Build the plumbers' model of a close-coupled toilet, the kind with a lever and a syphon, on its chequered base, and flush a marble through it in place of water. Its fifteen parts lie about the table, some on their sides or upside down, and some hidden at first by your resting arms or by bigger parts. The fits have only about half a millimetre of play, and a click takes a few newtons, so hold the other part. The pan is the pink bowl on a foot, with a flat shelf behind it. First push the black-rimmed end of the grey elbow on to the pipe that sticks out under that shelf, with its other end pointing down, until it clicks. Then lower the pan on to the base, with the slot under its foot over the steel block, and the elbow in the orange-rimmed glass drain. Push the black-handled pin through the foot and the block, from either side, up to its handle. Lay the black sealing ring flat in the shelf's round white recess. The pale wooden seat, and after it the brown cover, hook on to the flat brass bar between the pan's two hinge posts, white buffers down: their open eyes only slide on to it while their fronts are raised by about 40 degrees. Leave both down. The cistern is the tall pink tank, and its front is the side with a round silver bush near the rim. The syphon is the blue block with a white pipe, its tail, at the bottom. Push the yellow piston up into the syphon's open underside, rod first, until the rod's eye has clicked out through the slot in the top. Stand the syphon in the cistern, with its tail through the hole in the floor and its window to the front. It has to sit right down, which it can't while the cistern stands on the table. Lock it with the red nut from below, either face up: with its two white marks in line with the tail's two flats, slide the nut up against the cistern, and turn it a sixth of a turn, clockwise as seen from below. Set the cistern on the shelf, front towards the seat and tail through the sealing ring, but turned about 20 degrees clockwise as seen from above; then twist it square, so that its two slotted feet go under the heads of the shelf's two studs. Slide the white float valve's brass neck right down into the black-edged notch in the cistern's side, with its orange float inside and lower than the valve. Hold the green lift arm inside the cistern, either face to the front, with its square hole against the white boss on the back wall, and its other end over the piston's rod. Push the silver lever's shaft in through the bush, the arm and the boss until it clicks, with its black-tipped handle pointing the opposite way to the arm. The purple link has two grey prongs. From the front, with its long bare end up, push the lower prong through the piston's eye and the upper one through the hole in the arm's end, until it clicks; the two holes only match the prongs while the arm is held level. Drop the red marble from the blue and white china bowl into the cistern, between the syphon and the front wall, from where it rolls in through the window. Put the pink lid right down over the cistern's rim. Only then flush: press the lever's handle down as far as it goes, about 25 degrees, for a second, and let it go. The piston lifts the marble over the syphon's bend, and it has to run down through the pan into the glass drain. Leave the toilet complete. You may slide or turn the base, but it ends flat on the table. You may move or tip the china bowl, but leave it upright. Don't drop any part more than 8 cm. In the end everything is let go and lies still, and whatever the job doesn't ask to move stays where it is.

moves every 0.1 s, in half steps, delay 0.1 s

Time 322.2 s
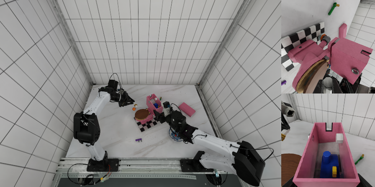C551 R532672357452523585587506548077 L492672376583554515549417527013

L579366547536504447490
L590356552540504440490
L571378533533506452490
L568374534534506451490
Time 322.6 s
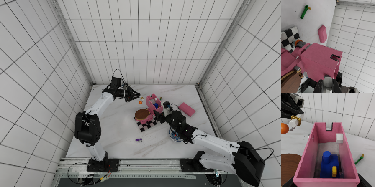C551 R532672357452523585587506548077 L503662383591536521532407519013

L572366539536506447490
L578398542539506446490
L580438538538508448490
L552486526528508461490
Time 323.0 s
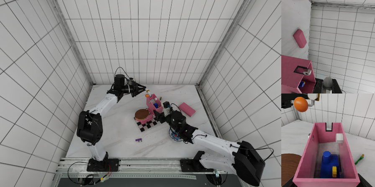C551 R532672357452523585587506548077 L514650389596514525512401508013

L526502515524506472490
L508492507525504482490
L503478499527504486490
L503478499525504489490
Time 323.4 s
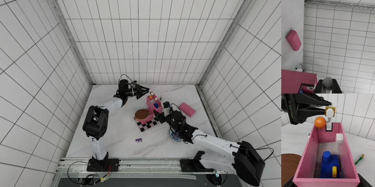C551 R532672357452523585587506548077 L519657392597504524503400506013

L503488499520504491490
L503496499517504491490
L503498499516504493490
L503496499516504493490
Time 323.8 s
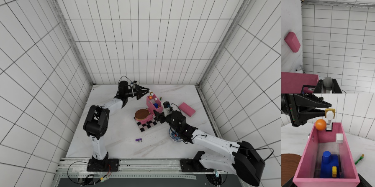C551 R532672357452523585587506548077 L519658392597502524501400503013

L503492499516504493490
L503492499516504493490
L503488499515504495490
L503484499515504495490
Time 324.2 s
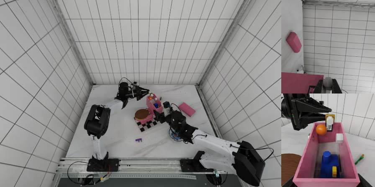C551 R532672357452523585587506548077 L519661392597501524500400502013

L503484499513504494490
L503484499513504494490
L503484499512504496490
L501484498512504496490
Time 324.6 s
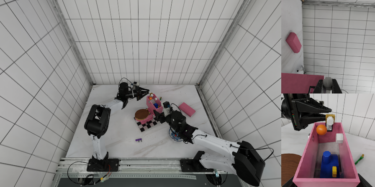C551 R532672357452523585587506548077 L519661392597500524500400502013

L501484498512504496490
L502484497509504496490
L501486498508502498490
L501488498
